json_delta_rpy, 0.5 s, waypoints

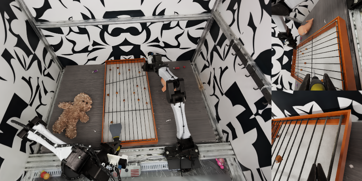R 644 -126 81, 60 57 -57, 30 -81 -50, 0. L 17 52 207, 62 -66 -43, -57 -1 -82, 20. Camera -187 -31 980, 56 -2 -83, -6 -100 -1

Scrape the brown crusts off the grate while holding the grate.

{"right": {"position": {"x": -5.1, "y": -5.1, "z": -23.4}, "rotation": {"roll": -1.3, "pitch": 3.5, "yaw": -1.0}}, "left": {"position": {"x": -68.4, "y": 0.9, "z": -24.8}, "rotation": {"roll": 0.1, "pitch": 0.4, "yaw": 0.6}, "grip": 0.00}}
